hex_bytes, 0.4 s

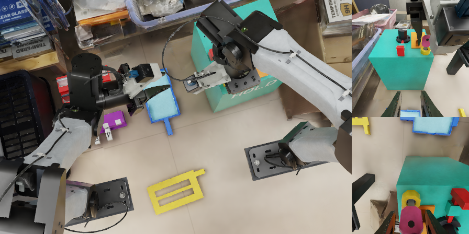R 126 876 240, 1 100 -1, -37 2 93, 41. L -29 870 230, 88 34 33, 35 0 -94, 28. Camera 1157, 0 99 17, 100 0 0

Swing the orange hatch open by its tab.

7FD8027548008008008B3800800800800800800B34
